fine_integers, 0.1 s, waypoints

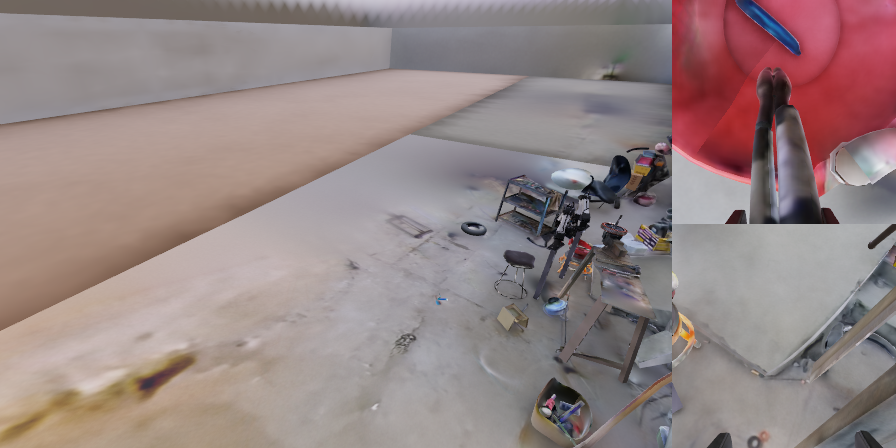R 18 -6 733, 68 58 -45, 72 -64 26, 60. L -93 542 456, 27 -1 -96, 66 -73 19, 34. Camera 933 -3725 2513, -70 52 -49, 59 80 0
1791,-634,73273,-22032,-12068,-15146,5951,-9319,54179,45579,27983,11065,3761,3362

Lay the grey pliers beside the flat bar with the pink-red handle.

1876,-865,73087,-22071,-12351,-15171,6032,-9585,54451,45575,28104,11078,3648,0
